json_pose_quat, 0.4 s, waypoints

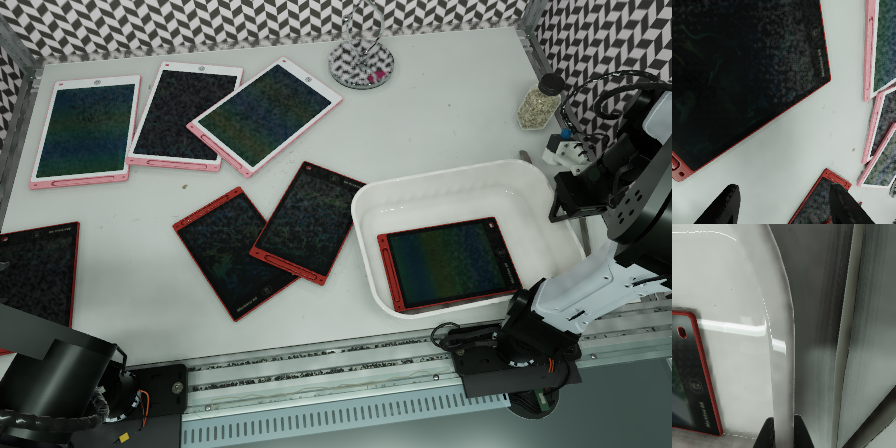R 191 -427 61, -1 17 -98, 7 -98 -18, 8. L 155 438 124, 55 -9 -83, 80 -22 56, 49. Camera -109 -5 704, 46 -6 -89, -13 -99 0
{"right": {"position": [0.191, -0.427, 0.061], "rotation": [0.088, -0.996, -0.033, 0.004], "gripper": 0.008}, "left": {"position": [0.155, 0.438, 0.124], "rotation": [0.215, 0.754, 0.588, 0.199], "gripper": 0.049}}

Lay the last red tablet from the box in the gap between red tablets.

{"right": {"position": [0.182, -0.411, 0.052], "rotation": [0.126, -0.992, 0.016, 0.025], "gripper": 0.000}, "left": {"position": [0.230, 0.414, 0.137], "rotation": [0.195, 0.817, 0.518, 0.159], "gripper": 0.050}}
